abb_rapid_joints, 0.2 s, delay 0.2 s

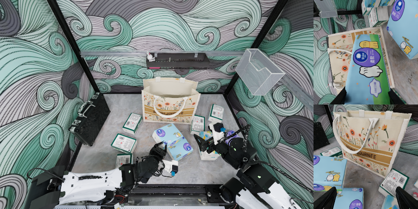R joints 30 31 31 -17 1 1, 235 -173 244, 84 47 -28, 48 -88 -1, 94. L joints -73 65 25 20 -40 84, 193 20 179, 82 -52 -25, -16 22 -96, 49. Camera -58 59 802, 65 0 -76, 0 -100 0
T_ROB_R: MoveAbsJ [30.2,31.2,30.7,-16.6,0.8,1.0], vmax, fine, tool0;
T_ROB_R: g_MoveTo 93.5;
T_ROB_L: MoveAbsJ [-73.2,64.9,25.4,20.3,-40.2,83.6], vmax, fine, tool0;
T_ROB_L: g_MoveTo 49.3;

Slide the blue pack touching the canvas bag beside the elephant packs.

T_ROB_R: MoveAbsJ [29.8,30.6,30.6,-15.8,-0.1,0.3], vmax, fine, tool0;
T_ROB_R: g_MoveTo 93.3;
T_ROB_L: MoveAbsJ [-83.8,96.4,31.0,54.3,-54.5,81.9], vmax, fine, tool0;
T_ROB_L: g_MoveTo 9.5;
